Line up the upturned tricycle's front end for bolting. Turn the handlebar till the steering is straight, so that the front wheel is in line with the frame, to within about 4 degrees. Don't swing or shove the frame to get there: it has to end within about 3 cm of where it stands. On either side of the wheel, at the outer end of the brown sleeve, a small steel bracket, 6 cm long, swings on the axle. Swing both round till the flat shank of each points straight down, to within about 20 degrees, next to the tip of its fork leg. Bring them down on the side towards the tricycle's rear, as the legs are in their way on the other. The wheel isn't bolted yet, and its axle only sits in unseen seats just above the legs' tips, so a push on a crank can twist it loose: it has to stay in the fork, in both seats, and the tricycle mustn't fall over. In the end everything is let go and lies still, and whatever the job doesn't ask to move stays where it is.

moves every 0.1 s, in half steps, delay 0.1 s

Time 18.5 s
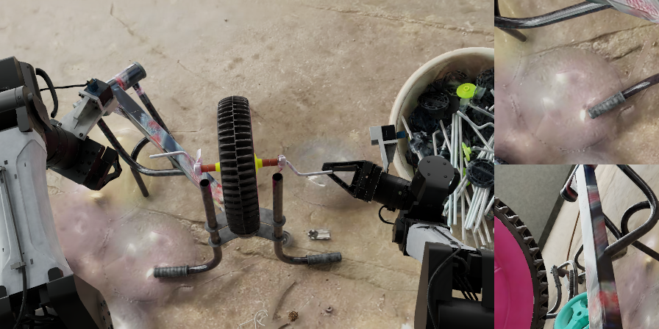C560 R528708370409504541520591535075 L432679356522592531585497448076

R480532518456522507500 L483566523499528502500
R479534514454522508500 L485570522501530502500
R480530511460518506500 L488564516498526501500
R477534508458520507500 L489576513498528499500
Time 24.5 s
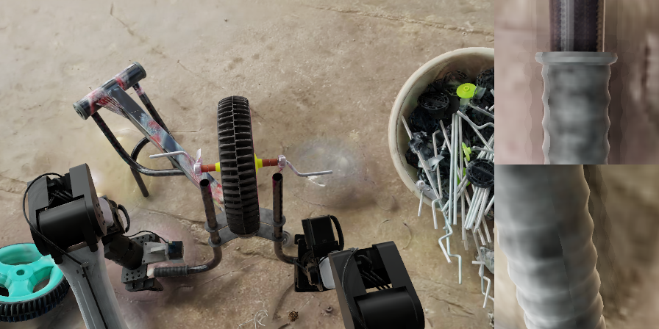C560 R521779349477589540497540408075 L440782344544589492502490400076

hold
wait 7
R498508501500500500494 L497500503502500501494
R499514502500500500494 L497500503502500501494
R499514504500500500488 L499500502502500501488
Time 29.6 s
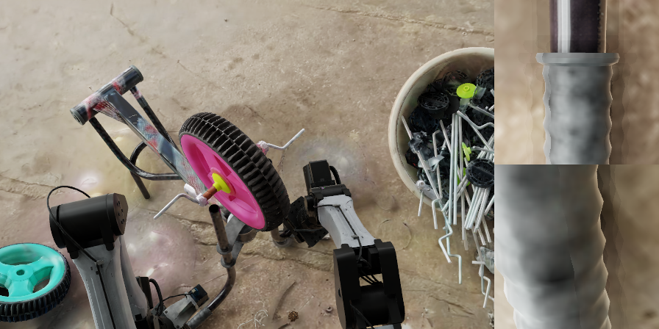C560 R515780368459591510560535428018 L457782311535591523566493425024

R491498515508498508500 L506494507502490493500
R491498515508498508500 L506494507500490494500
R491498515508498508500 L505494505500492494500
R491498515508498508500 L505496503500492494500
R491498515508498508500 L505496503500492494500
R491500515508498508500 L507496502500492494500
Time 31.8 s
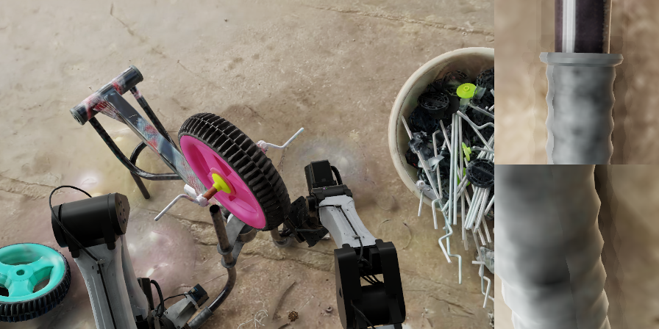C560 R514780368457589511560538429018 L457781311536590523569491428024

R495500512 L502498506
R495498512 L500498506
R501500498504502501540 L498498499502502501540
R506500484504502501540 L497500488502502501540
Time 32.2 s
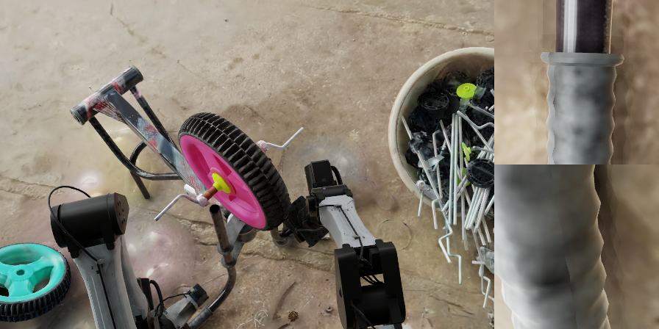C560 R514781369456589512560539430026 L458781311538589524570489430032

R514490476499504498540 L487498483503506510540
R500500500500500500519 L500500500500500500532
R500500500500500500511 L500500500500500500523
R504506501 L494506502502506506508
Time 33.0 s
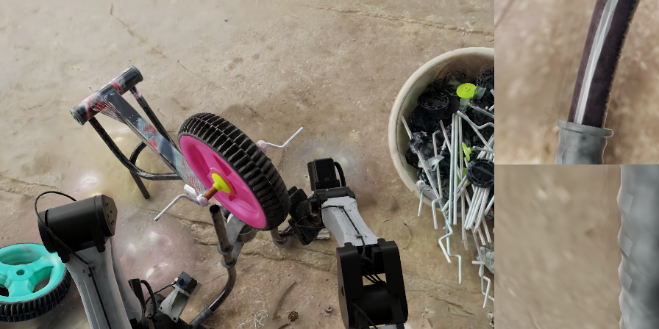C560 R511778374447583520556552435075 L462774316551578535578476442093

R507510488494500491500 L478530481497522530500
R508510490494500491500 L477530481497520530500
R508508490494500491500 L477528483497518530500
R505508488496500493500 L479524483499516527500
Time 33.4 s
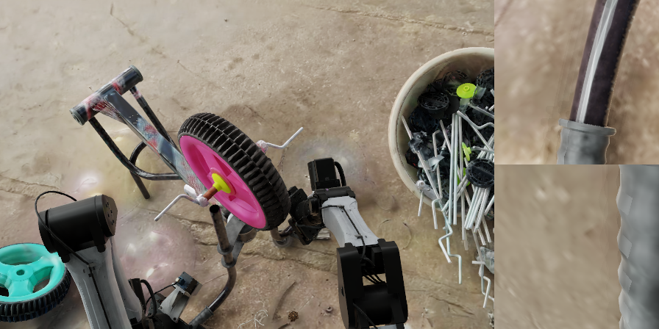C560 R511778374447583520556551435075 L462775315550579534577478440093

R505508488496500493500 L480520487498514523500
R505508488496500493500 L482516488498510517500
R506508490496500493500 L487512491499506513500
R505508488496500493500 L493506496500504508500
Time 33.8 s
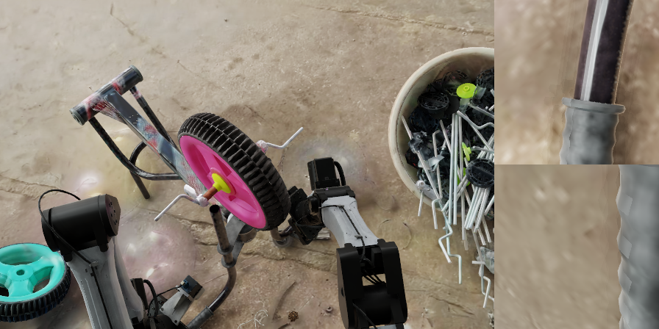C560 R511778374447583520556551435075 L460777314545584531575484436093

R506508490497500495500 L495504497
R506508490497500495500
R505508488497500495500
R505508488497500495500
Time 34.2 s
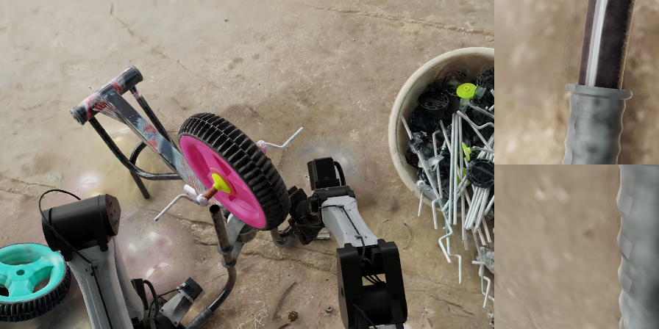C560 R511778374448583520556551435075 L459778313542585530575486435093

R505508488497500495500
R512500484497502495500 L499486496499492496500
R521490478497504495500 L496472493500488494500
R534476464497506495500 L498456494501482487500
R546462453492508494500 L500442506504476484500
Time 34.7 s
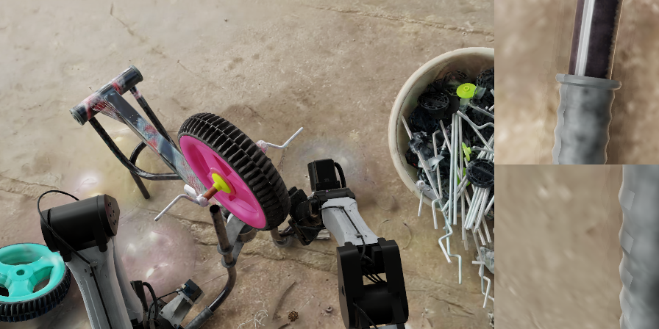C560 R512777373448582522556553436075 L458776311542585530576485437093

R553446443490510494500 L502436522508472477500
R552430447495512497500 L508432529508470469500
R551414451502512499500 L502430539509464464500
R544400462507512502500 L500428546511464462500
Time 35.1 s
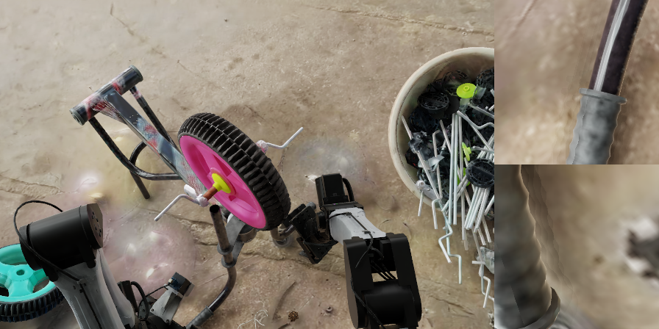C560 R517778361452586517557545431075 L457768314544581539582481446093

R539394461509510504500 L495426551512462460500
R537402459509510504500 L490426556514462459500
R531408461509510504500 L482424558517464461500
R528412466512508505500 L476422560519468462500
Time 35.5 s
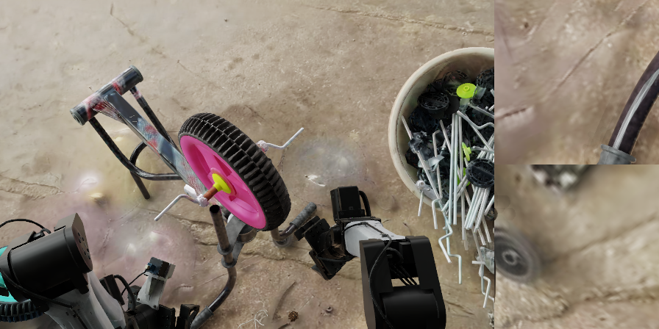C560 R523769349454587518554543428075 L454758323546570555588471463093

R520422482512508505500 L482436548517476469500
R518428489510506506500 L478434549517478471500
R516434492509506504500 L474428550519480470500
R515438488507506504500 L468426552520480474500
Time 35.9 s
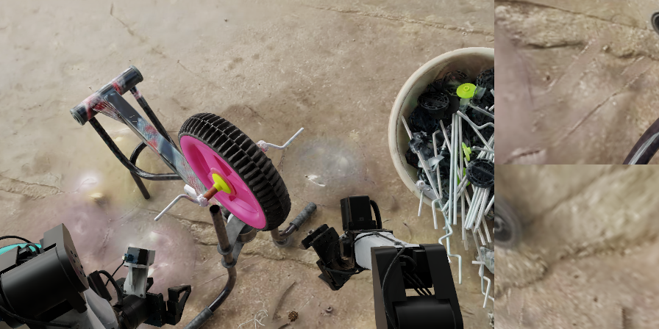C560 R526765344454586520553545428075 L451751328546561564588463472093

R511442495507506504500 L462418553524482475500
R508448506507504504500 L463416549524482475500
R507452511507504504500 L462414545524484475500
R506454509505504505500 L462406543524486475500
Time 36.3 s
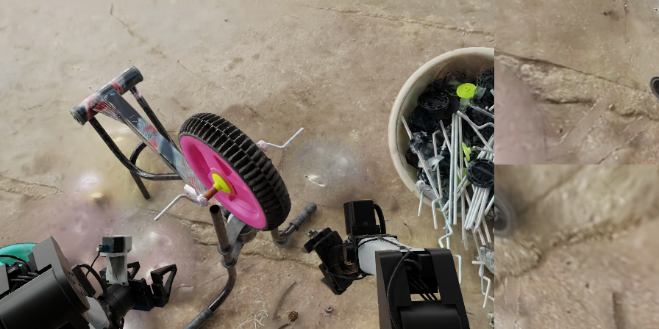C560 R526763342454586521552545428075 L445740336544549575587455479093

R506454509505504505500 L461400541526488474500
R506454509505504505500 L463398539527490476500
R506458507505504505500 L467396533527494476500
R501468504 L470390528527498476500
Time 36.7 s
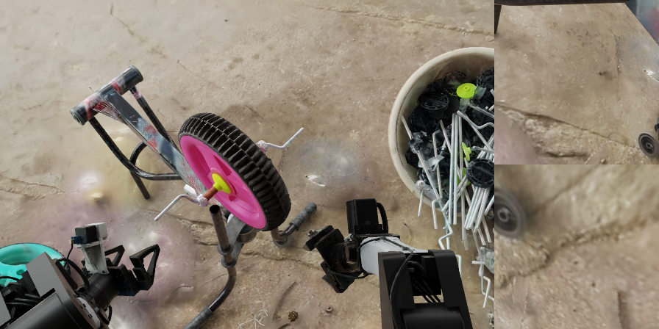C560 R528759343454585524551548429075 L439729341542537583583448481093

R497486497 L472386526527500478500
R496500493495500503500 L480382520525506479500
R496506491494500502500 L491382513523510477500
R497506495 L498384507523512477500
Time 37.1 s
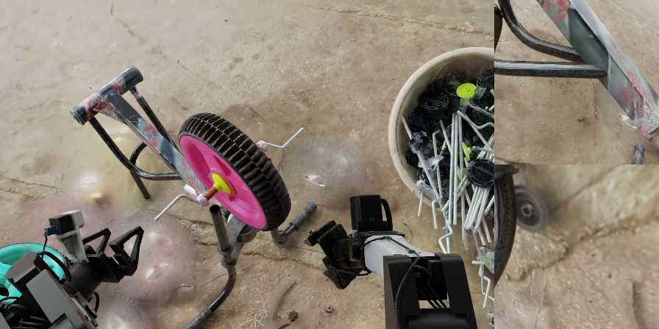C560 R527757343453585524550549429075 L434714345544523587578443476093

R499504498 L511392501519518477500
L520404497515522479500
L522412498514522484500
L522422496513520488500
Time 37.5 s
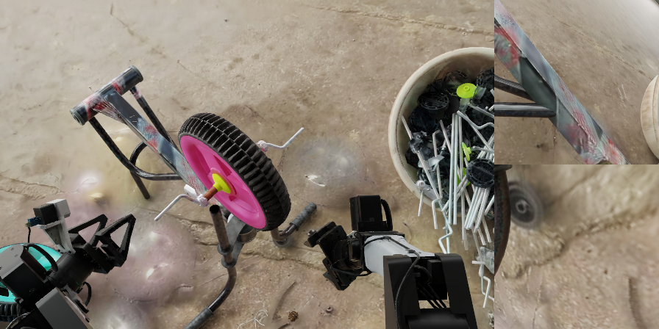C560 R527757343453585524550548428075 L436704345551514585571437468093

L519438495512516491500
L518446497511516493500
L518450499512516497500
L519452501513516501500
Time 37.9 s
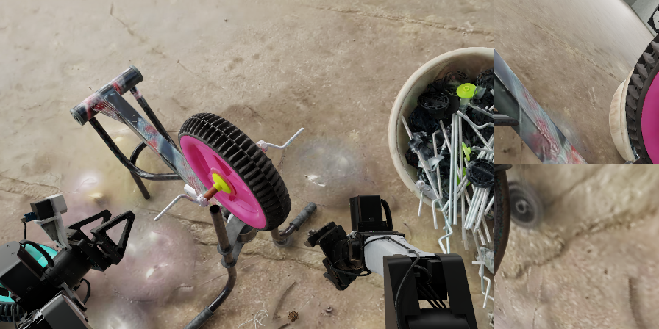C560 R527757343453585524550548428075 L439699344557509582562431464093

L519450501513516503500
L517450502514516505500
L517450502514516505500
L517456502513514503500
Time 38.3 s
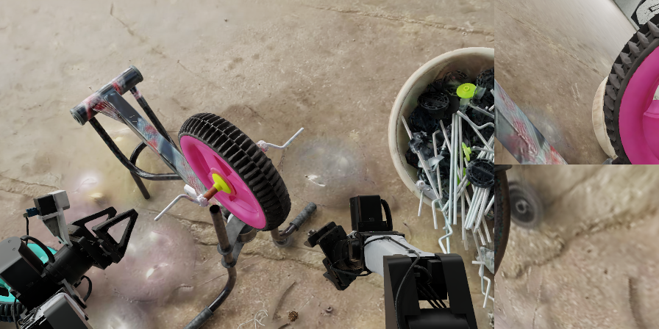C560 R527757343453585524550548428075 L441696344561507579559430460093

L515464500511510503500
L508468500512508505500
L506472498510506506500
L506474498510506506500
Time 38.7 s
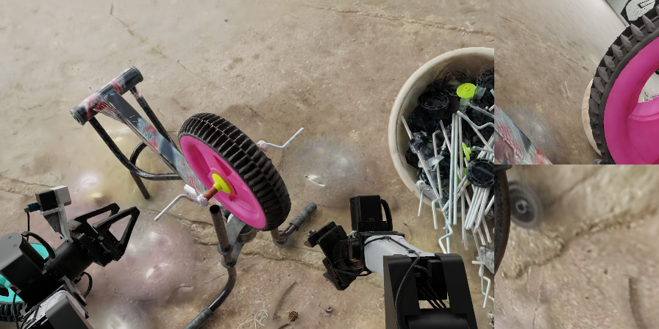C560 R527757343453585524550548428075 L442695344563505577557430458093

L504474499510504506500
L504474499510504508500
L502476501510504508500
L502482501508504506500
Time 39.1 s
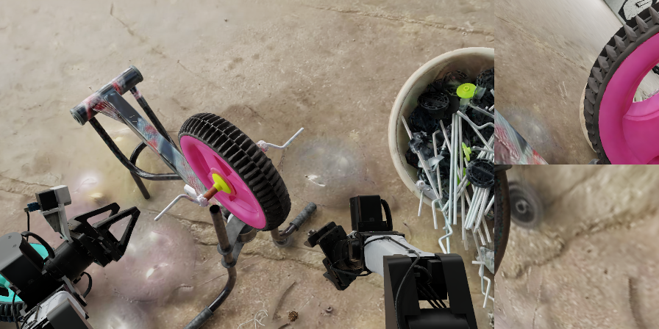C560 R527757343453585524550548428075 L442693344564505577557431456093

L501490502505502503500
hold
hold
hold
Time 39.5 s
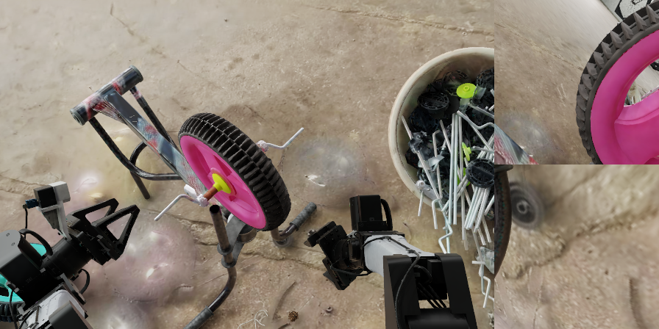C560 R527757343453585524550548428075 L442691344565503576558434453093

hold
hold
L500504500
L500504500
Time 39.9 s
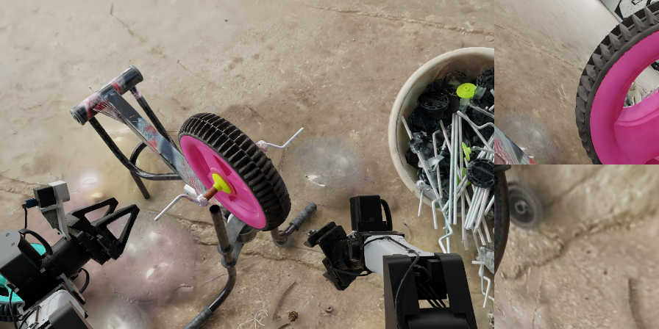C560 R527757343453585524550548428075 L442691344565503576558434453093

L500504500
L500504500
L500504500
L514504507498508501500
L529502515498514501500
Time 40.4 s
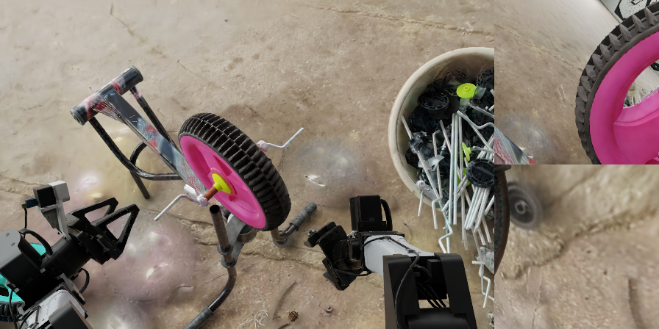C560 R527757343453585524550548428075 L443691344566503575558434453093

L543500524500522500500
L548494533500526500500
L549492537502528501500
L550486541503528503500
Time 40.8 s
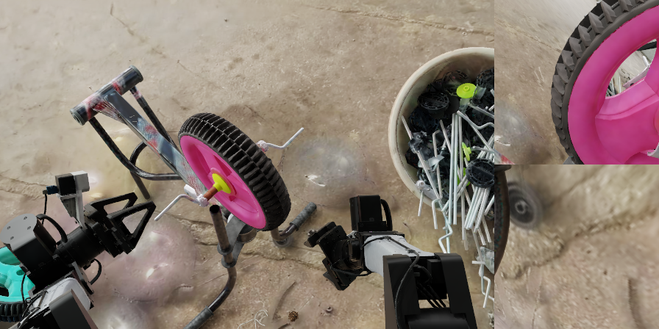C560 R527757343453585524550548428075 L451692347575504566551432447093

L551488538502528501500
L555492535502528501500
L547496531500524500500
L538496527500520500500
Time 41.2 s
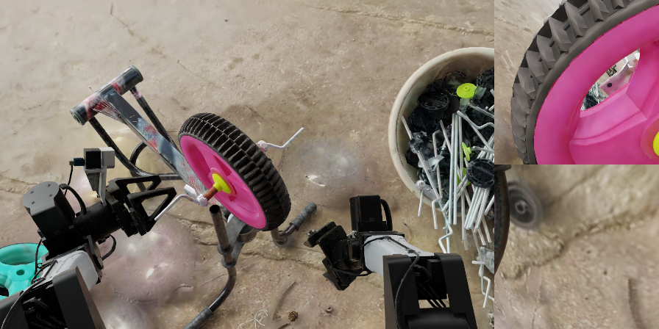C560 R527757343453585524550548428075 L460690353585504553542433438093

L529494523501516502500
L526496520502514501500
L516510514498510499500
L509526510493506498500
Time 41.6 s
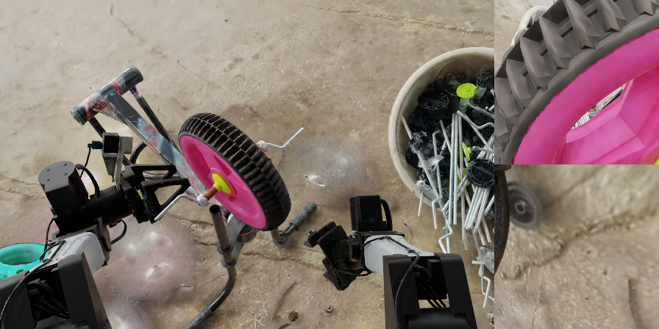C560 R527757343453585524550548428075 L467690356589504544536434434093

L503536505493504496500
L504538501493502496500
L511540493493504496500
L514542484490504494500
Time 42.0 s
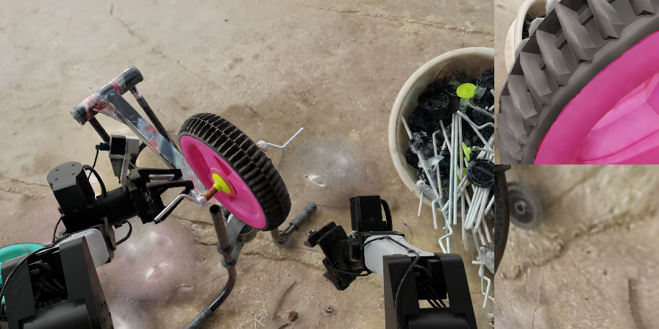C560 R528757343453585524550548428075 L467695357590504543534430437093

L520538480490506494500
L523536477490506494500
L528526474493508496500
L530520472495508497500
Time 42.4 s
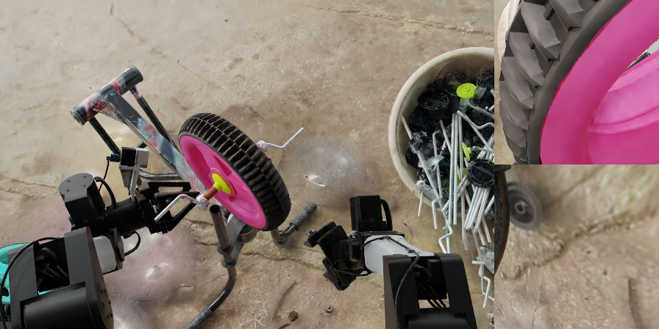C560 R528757343453585524550548428075 L471701354591504541530425440093

L524510475498508499500
L520506480498506499500
L497500480499498498500
L477496475500490500500
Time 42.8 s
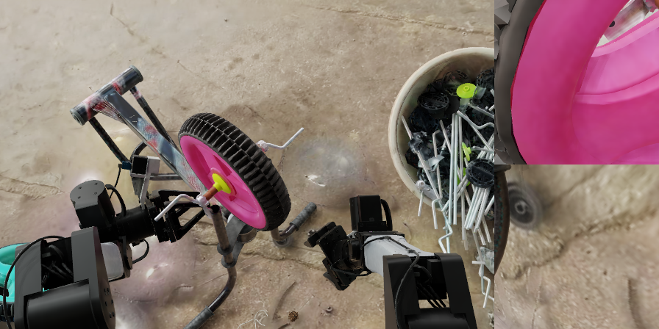C560 R528757343453585524550548428075 L475703350593504537527423442093

L455490468502478499500
L438482467504470501500
L427484459504464501500
L425484460505462503500
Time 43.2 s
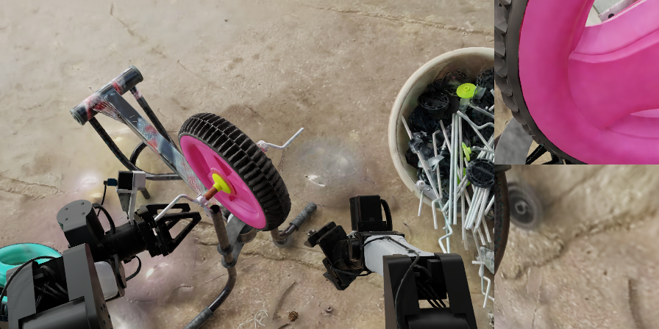C560 R528757343453585524550548428075 L467702344586504550534423447093

L442486470505470503500
L452492473502474501500
L456498474498476499500
L456500472498474499500
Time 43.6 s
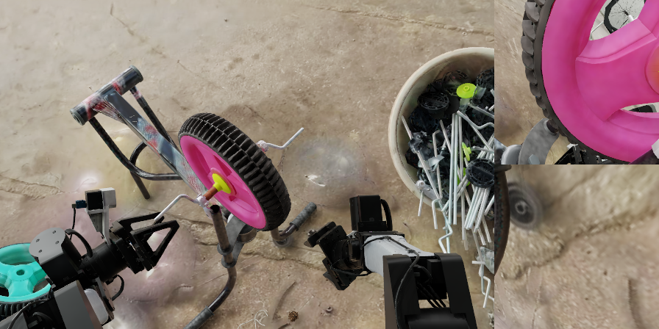C560 R528757343453585524550548428075 L459700340578504563543425451093

L463498477498478501500
L472500480498482501500
L477504483498486499500
L481506484497488497500
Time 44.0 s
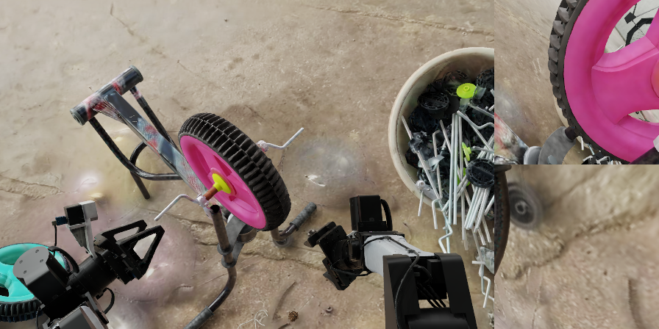C560 R528757343453585524550548428075 L453699337570504572550425456093

L482506486497488497500
L482502486499488498500
L482498486500488500500
L482496488500490500500
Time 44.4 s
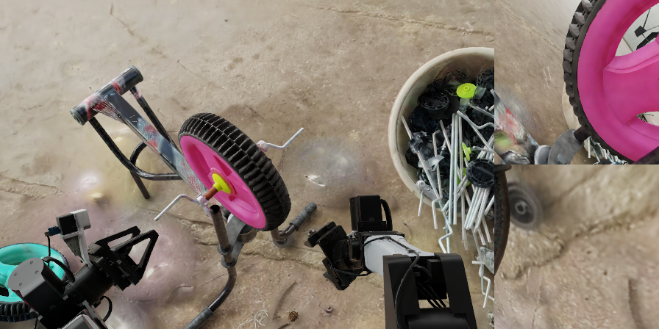C560 R528757343453585524550548428075 L450700335565504576552424460093

L490498492500494500500
L495502495
L497504497
L497504497
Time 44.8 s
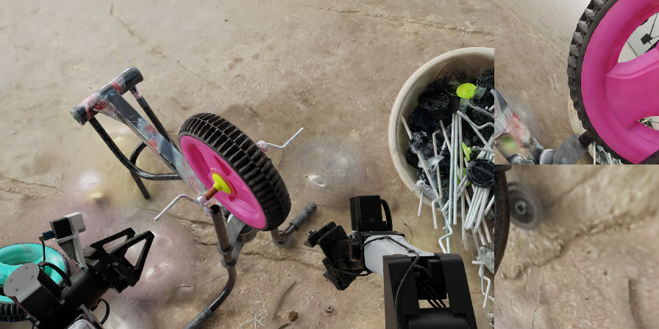C560 R528757343453585524550548428075 L448699334563504578553425461093

L497504497
L497504497
L499502496
hold
hold
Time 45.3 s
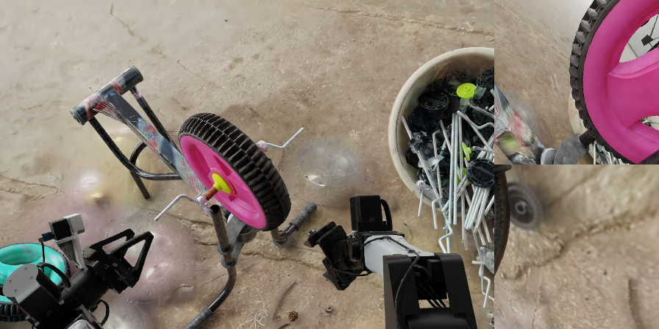C560 R528757343453585524550548428075 L448699334562504578553424462093

hold
hold
hold
hold
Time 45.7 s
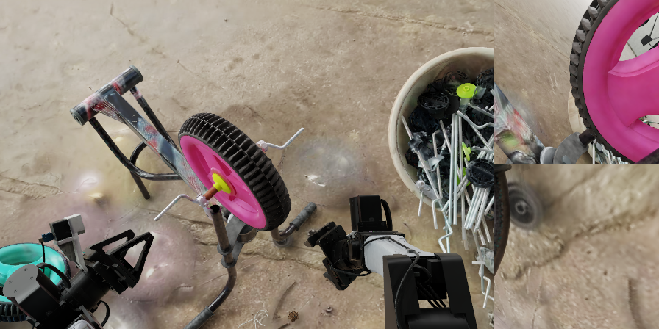C560 R528757343453585524550548428075 L448699334562504578553424462093

hold
hold
hold
hold
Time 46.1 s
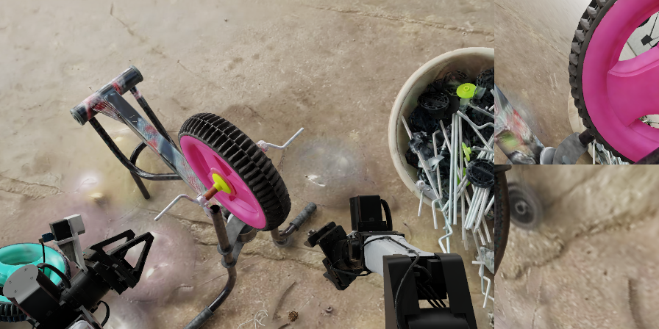C560 R528757343453585524550548428075 L448699334562504578553424462093

hold
hold
hold
hold
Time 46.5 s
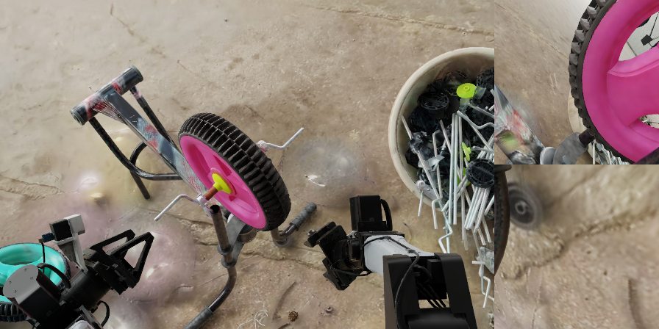C560 R528757343453585524550548428075 L448699334562504578553424462093

hold
hold
hold
hold
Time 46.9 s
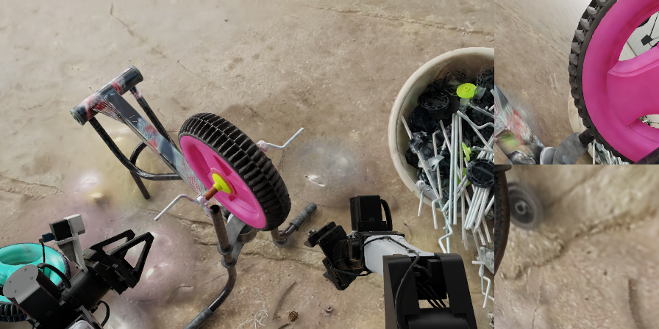C560 R528757343453585524550548428075 L448699334562504578553424462093

done
